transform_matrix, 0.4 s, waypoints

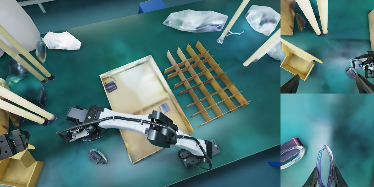R 267 169 69, -6 38 -92, 100 6 -4, 27. L 277 352 321, 49 -1 -87, 0 -100 1, 92. Camera 68 -15 819, 39 -15 -91, -36 -93 0
right matrix: -0.037 0.997 -0.060 0.267 0.925 0.057 0.375 0.169 0.378 -0.042 -0.925 0.069; gripper: 0.027
left matrix: 0.871 -0.004 0.491 0.277 0.002 -1.000 -0.012 0.352 0.491 0.012 -0.871 0.321; gripper: 0.092

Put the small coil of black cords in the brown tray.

right matrix: 0.108 0.993 0.041 0.262 0.902 -0.115 0.416 0.101 0.418 -0.007 -0.908 0.182; gripper: 0.000
left matrix: 0.871 -0.004 0.492 0.277 0.002 -1.000 -0.012 0.352 0.492 0.012 -0.871 0.321
